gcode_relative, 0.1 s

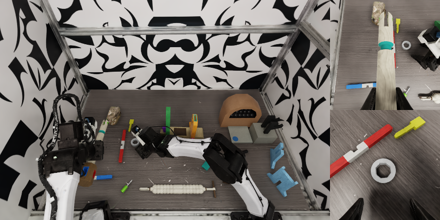R 333 174 32, 44 48 -76, 75 -66 2, 65. L 220 324 228, 58 0 -81, 0 -100 0, 26. Camera -126 59 882, 63 0 -78, 0 -100 0

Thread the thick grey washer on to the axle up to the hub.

T1 G91 G1 X0.3 Y0.4 Z0.4 A0.0 B0.0 C0.0 S66.2
T2 G91 G1 X0.0 Y0.0 Z0.0 A0.0 B0.0 C0.0 S12.3
